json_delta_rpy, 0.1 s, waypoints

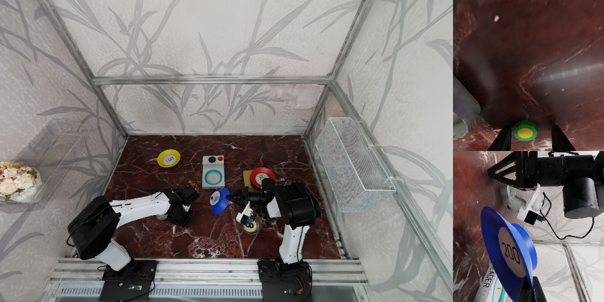R 272 -86 102, 9 99 -8, 3 8 100, 3. L 187 119 18, 1 -1 -100, -25 -97 0, 38. Camera -107 -85 905, 63 1 -78, 1 -100 -1

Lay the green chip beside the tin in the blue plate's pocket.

{"right": {"position": {"x": 0.4, "y": 0.0, "z": 0.3}, "rotation": {"roll": 0.2, "pitch": 0.0, "yaw": -0.2}, "grip": 0.00}, "left": {"position": {"x": -4.1, "y": 7.0, "z": -5.4}, "rotation": {"roll": 1.3, "pitch": 1.2, "yaw": 0.1}}}
